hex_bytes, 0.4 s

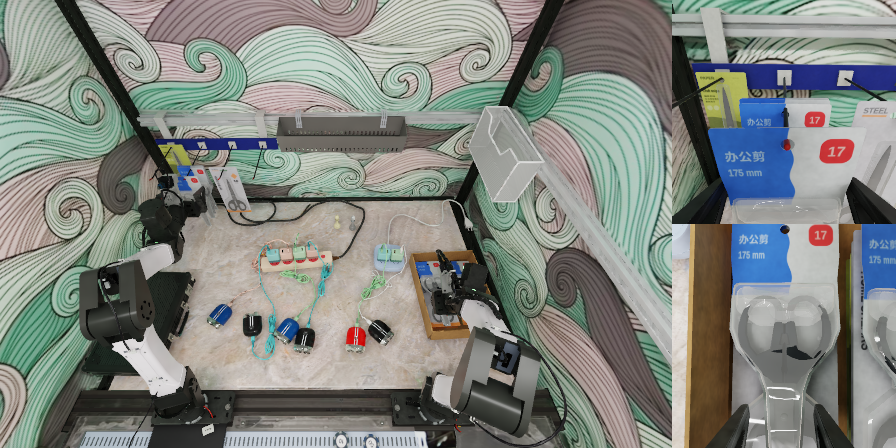R 315 837 384, -4 89 46, 100 1 6, 46. L -472 625 662, 0 3 100, 100 -1 0, 84. Camera 883, -1 77 64, 100 1 0

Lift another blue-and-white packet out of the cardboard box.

8008008008008008009467DB7FF8478008008002E7
